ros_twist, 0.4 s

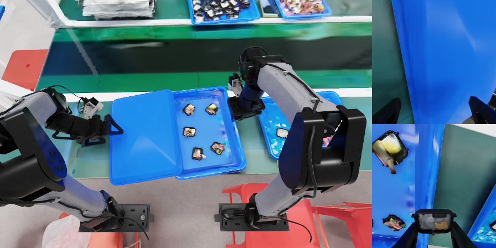R 313 -189 77, -1 0 -100, 25 -97 -1, 44. L 255 252 50, 7 -57 -82, 12 -81 57, 91. Camera -5 1 704, 42 -1 -91, -1 -100 1

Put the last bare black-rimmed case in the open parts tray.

right_twist: {linear: {x: 0.057, y: -0.271, z: 0.000}, angular: {x: 0.00, y: -0.03, z: -0.53}}
right_gripper: {position: 0.018}
left_twist: {linear: {x: 0.000, y: 0.000, z: 0.000}, angular: {x: 0.00, y: 0.00, z: 0.00}}
left_gripper: {position: 0.092}
